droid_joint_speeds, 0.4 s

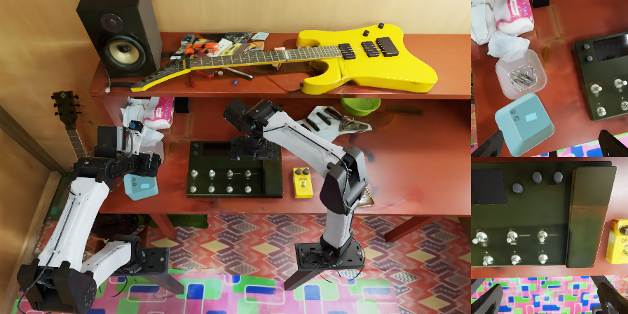R joints 43 105 99 -78 7 46, 277 -75 180, 15 -2 -99, -5 -100 1, 94. L joints -6 57 53 -50 5 7, 266 265 203, 58 -15 -80, -25 -97 0, 94. Camera -184 -4 958, 51 -1 -86, -3 -100 0

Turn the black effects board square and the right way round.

[0.00, -0.02, 0.00, -0.02, 0.01, -0.01, 0.00, 0.00, 0.00, 0.00, 0.00, 0.00, 0.00, 0.00]
